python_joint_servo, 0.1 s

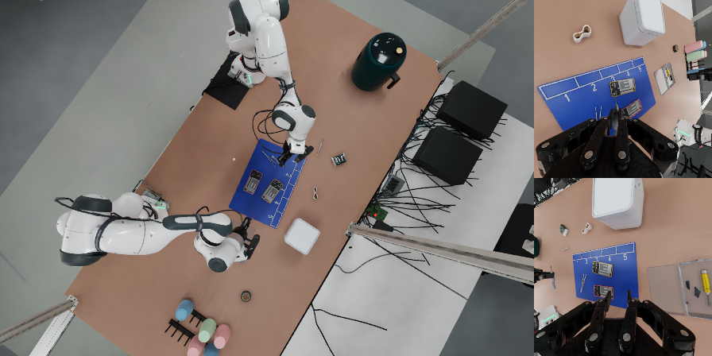R joints 6 0 15 -134 39 139 -12, 471 -251 195, 1 44 -90, 9 -90 -44, 36. L joints -40 11 1 -127 -54 150 18, 454 101 175, 2 -54 -84, -23 -82 52, 14. Camera 513 -136 1423, -7 10 -99, 84 54 0
right.servo_j([0.109, -0.004, 0.267, -2.344, 0.680, 2.420, -0.202])
right.gripper.move(0.036)
left.servo_j([-0.701, 0.188, 0.010, -2.220, -0.940, 2.623, 0.323])
left.gripper.move(0.014)

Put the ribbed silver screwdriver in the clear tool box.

right.servo_j([0.149, 0.076, 0.312, -2.227, 0.906, 2.395, -0.252])
left.servo_j([-0.688, 0.347, -0.015, -1.991, -1.095, 2.564, 0.244])
left.gripper.move(0.000)
